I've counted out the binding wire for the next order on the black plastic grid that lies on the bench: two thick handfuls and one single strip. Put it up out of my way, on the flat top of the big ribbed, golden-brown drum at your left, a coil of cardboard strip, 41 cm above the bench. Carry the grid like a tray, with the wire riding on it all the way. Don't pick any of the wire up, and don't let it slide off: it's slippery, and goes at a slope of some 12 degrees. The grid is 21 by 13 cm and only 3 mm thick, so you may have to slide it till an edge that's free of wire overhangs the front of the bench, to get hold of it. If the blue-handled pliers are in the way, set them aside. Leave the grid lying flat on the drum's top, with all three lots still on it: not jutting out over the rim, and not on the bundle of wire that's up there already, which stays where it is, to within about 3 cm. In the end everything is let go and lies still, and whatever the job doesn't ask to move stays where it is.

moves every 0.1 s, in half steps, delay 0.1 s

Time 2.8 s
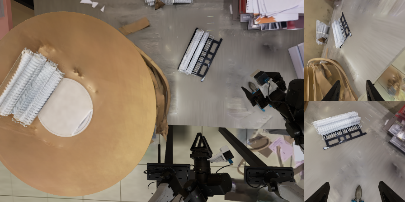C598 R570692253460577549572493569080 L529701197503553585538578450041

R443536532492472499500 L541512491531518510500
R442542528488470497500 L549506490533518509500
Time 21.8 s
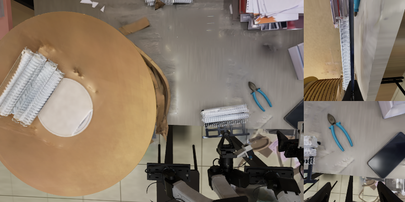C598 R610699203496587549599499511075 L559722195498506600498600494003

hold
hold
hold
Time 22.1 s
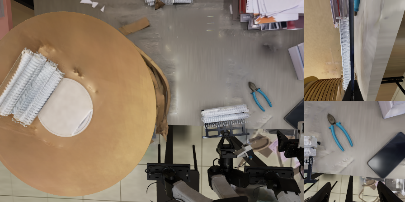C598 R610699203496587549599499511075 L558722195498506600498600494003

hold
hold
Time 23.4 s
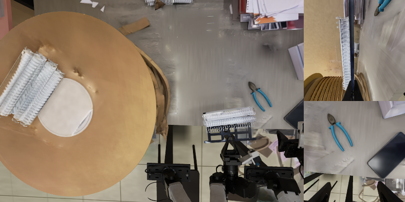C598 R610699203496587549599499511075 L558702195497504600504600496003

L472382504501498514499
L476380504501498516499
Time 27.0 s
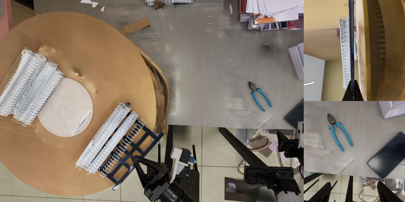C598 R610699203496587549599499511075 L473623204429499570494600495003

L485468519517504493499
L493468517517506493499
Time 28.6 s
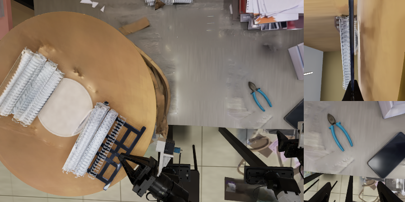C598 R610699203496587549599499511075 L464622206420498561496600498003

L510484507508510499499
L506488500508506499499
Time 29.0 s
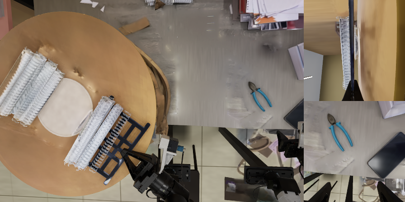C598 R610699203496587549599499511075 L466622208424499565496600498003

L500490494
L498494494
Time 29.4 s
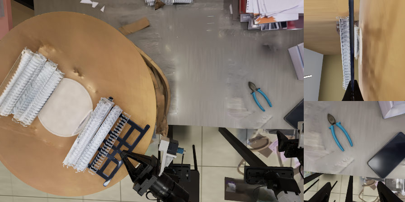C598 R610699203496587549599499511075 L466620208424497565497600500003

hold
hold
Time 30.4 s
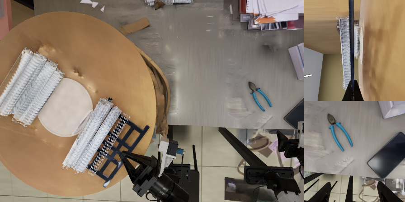C598 R610699203496587549599499511075 L466620207424497564497600501003

L490516503490500493499
L488518505489500491499
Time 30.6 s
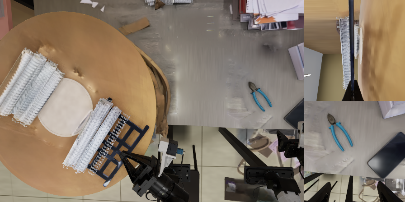C598 R610699203496587549599499511075 L465620207423498564498600501003

L488520505487502491499
L490522505487504489499
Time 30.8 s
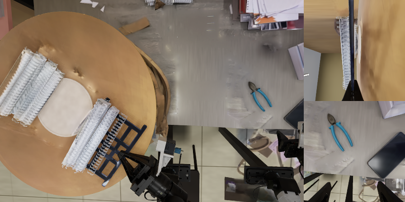C598 R610699203496587549599499511075 L464621207422500563501600500003

L492522505487504491499
L496520504488504493499
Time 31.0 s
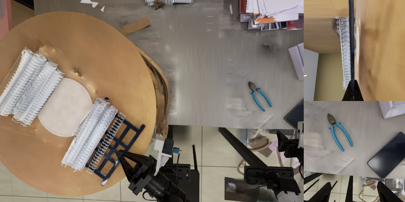C598 R610699203496587549599499511075 L463622207422503563503600498003

L498520504486504493499
L500520504485504491499
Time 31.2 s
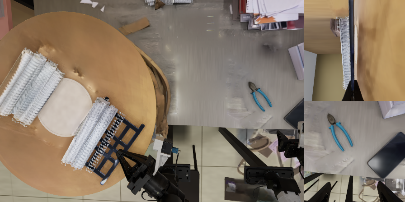C598 R610699203496587549599499511075 L463622208423505564505600497003

L500522502485502491499
L500522502485502491499
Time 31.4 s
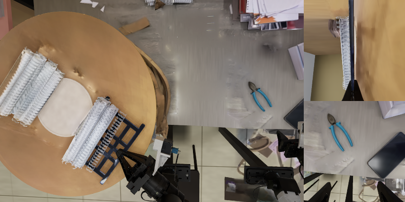C598 R610699203496587549599499511075 L463623208424508564507600495003

L498520500485500491514
L496518500483500489508
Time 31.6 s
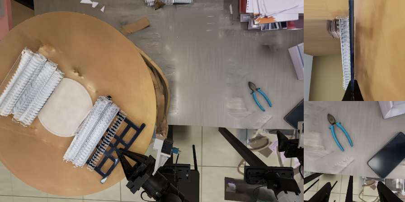C598 R610699203496587549599499511075 L463623208424511564509599494004

L496518500481500487510
L496532500473500486500
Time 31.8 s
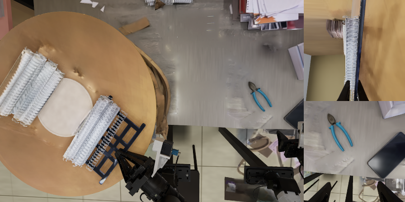C598 R610699203496587549599499511075 L463621208424512564512599496012

L498544500469502484500
L498552498465502483500
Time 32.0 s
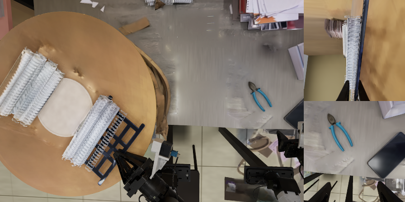C598 R610699203496587549599499511075 L463620208425515564515599494014

L502554494465502483500
L507554490465502483500
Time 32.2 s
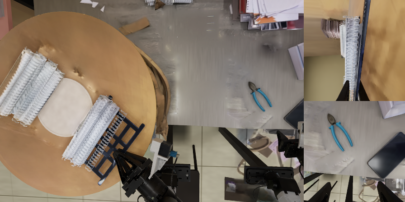C598 R610699203496587549599499511075 L463620209426520564519598491014

L511550487469502488500
L515548481473502492500
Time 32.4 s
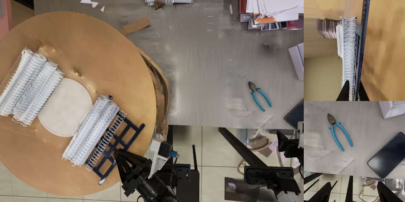C598 R610699203496587549599499511075 L463621209427525564523597488014

L518546477476500496500
L520540475478500498500
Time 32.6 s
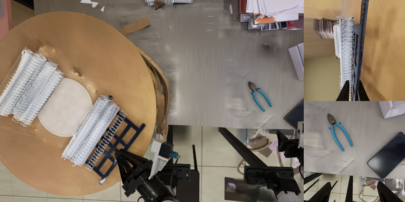C598 R610699203496587549599499511075 L464622208428528564525596486014

L516534471482498501500
L515528467482496503500
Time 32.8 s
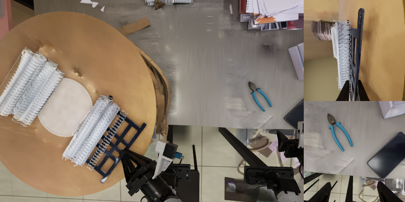C598 R610699203496587549599499511075 L466623208429530564526595484014

L515516461485494507507
L517504459489494509507
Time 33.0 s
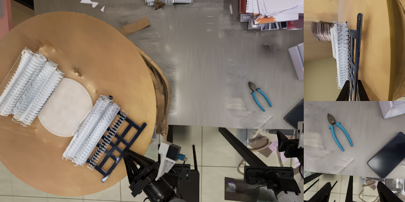C598 R610699203496587549599499511075 L469623207430530565526595484015

L513480457493492515518
L509462455496490522514
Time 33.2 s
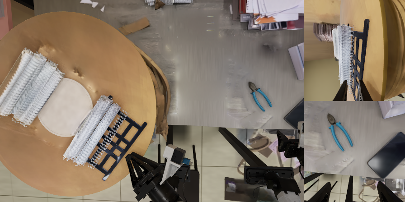C598 R610699203496587549599499511075 L471621205431528566525596486023

L503446460496490526520
L498444468494488528513
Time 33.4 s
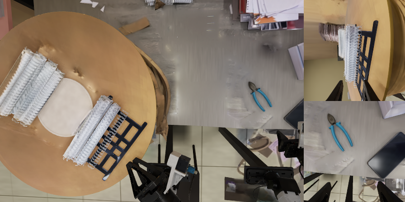C598 R610699203496587549599499511075 L473616202430523568523597491036

L492470477486488523508
L493498487478490520500
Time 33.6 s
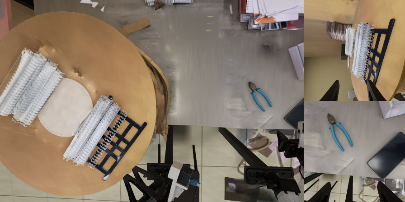C598 R610699203496587549599499511075 L473608199429517568522598499046

L494524496472492520500
L498532498473496518500
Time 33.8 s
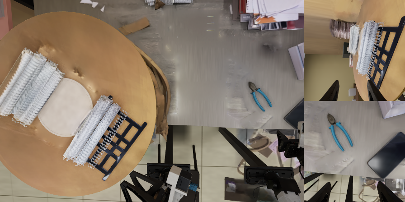C598 R610699203496587549599499511075 L473606199427515566520598500046

L496528496475498516500
L498530498475498514500
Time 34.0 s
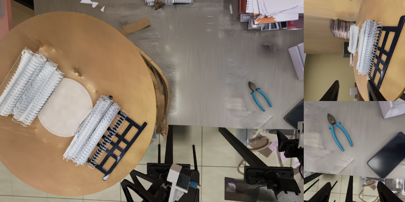C598 R610699203496587549599499511075 L473606199426515566519598499046

L500530500475498514500
L498524498481498511500
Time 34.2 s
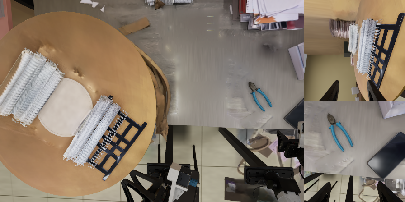C598 R610699203496587549599499511075 L473607199426516565517598496046

L498518500485500507500
L498510500492500503500
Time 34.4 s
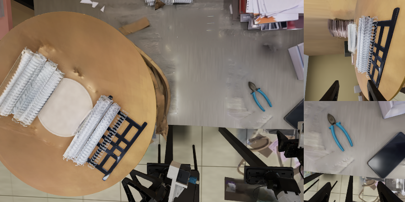C598 R610699203496587549599499511075 L473609198425517564514599491046

hold
hold
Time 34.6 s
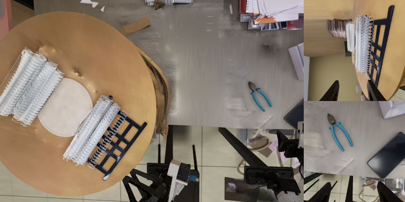C598 R610699203496587549599499511075 L473610198425517563513598488046

hold
hold
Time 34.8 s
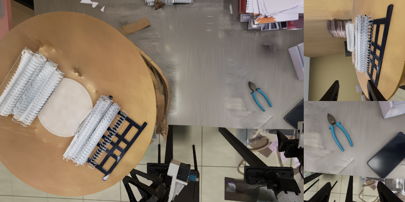C598 R610699203496587549599499511075 L473610198425518563513598488046

hold
hold
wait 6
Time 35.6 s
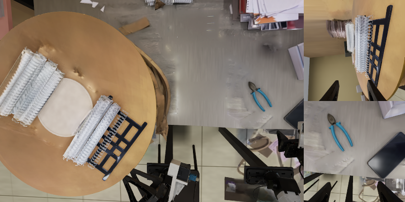C598 R610699203496587549599499511075 L473610198425518564513598488046

hold
hold
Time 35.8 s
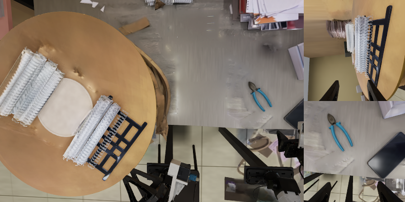C598 R610699203496587549599499511075 L473610198425518564513598488046

done
